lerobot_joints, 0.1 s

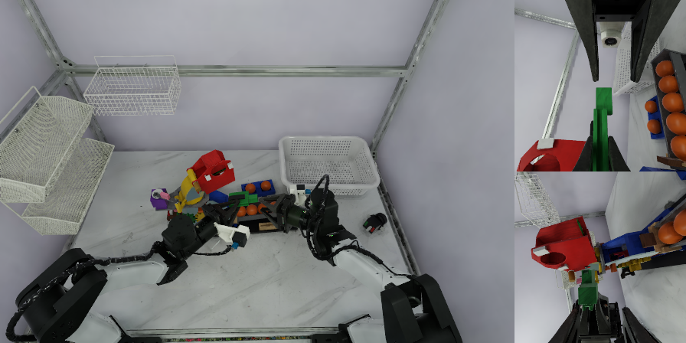R joints 19 76 38 22 -40 85, 329 -76 213, 49 85 -21, -18 -14 -97, 39. L joints -41 89 34 55 4 78, 328 3 218, 70 -71 0, -16 -15 -98, 12. Camera -120 -41 891, 65 -2 -76, -2 -100 1
{"right_j1.pos": 18.6, "right_j2.pos": 76.5, "right_j3.pos": 38.1, "right_j4.pos": 22.5, "right_j5.pos": -40.4, "right_j6.pos": 85.1, "right_grip.pos": 42, "left_j1.pos": -40.7, "left_j2.pos": 88.9, "left_j3.pos": 34.2, "left_j4.pos": 54.5, "left_j5.pos": 4.3, "left_j6.pos": 77.6, "left_grip.pos": 13}

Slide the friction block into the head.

{"right_j1.pos": 18.7, "right_j2.pos": 76.5, "right_j3.pos": 38.1, "right_j4.pos": 23.3, "right_j5.pos": -39.7, "right_j6.pos": 85.4, "right_grip.pos": 42, "left_j1.pos": -40.9, "left_j2.pos": 89.1, "left_j3.pos": 33.9, "left_j4.pos": 54.2, "left_j5.pos": 5.4, "left_j6.pos": 77.7, "left_grip.pos": 0}
